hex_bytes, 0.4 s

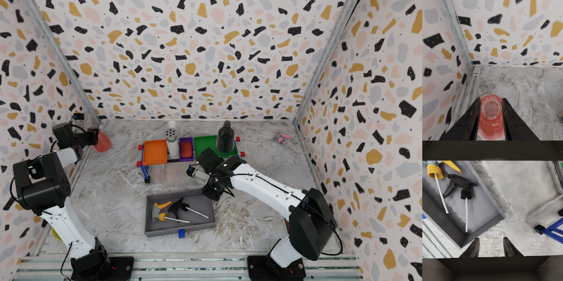R 8 743 370, -22 96 20, 43 -9 90, 42. L -541 725 662, -1 40 92, 100 -2 2, 33. Camera 873, 1 77 64, 100 -1 0

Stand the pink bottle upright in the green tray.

6A8A057CD78881488D75D8157FA7FD80481180AD80
